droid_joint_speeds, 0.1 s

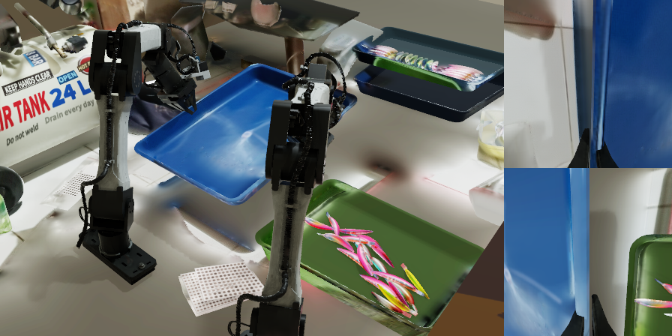R joints 31 119 105 -46 -8 34, 431 59 155, 36 37 -86, 6 -93 -37, 6. L joints 34 116 102 -69 29 31, 388 398 148, 36 -34 -87, -4 -94 35, 5. Camera -465 -600 850, 61 56 -56, 68 -74 0

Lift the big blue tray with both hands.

[0.03, 0.21, 0.10, -0.02, -0.05, 0.06, 1.00, 0.02, 0.20, 0.07, 0.00, -0.08, 0.02, 1.00]
